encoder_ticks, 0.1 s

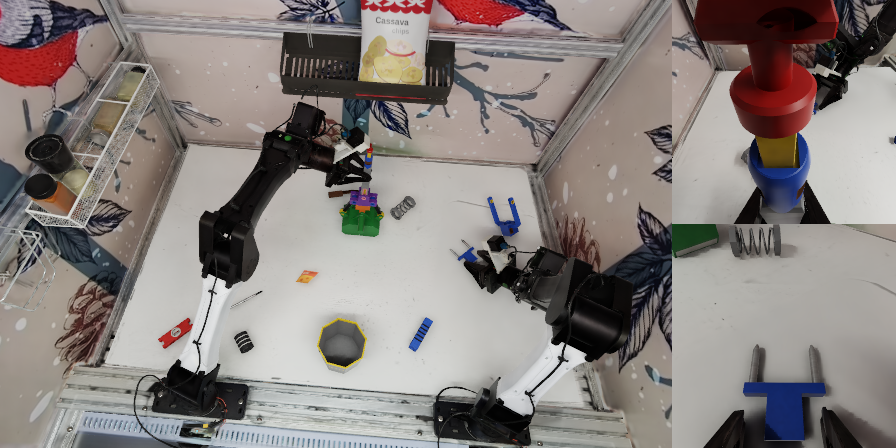R joints -24 114 45 16 -54 -49, 394 -338 14, 64 59 -49, 68 -74 0, 47. L joints -19 141 142 -51 62 48, 489 -22 231, -1 -92 -39, -100 1 -1, 18. Camera -92 14 935, 53 3 -85, 8 -100 1
1771,3345,2558,2227,1439,1493,47,1835,3658,3667,1469,2752,2592,18

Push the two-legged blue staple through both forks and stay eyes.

1771,3345,2552,2238,1446,1500,48,1832,3649,3647,1485,2747,2583,5
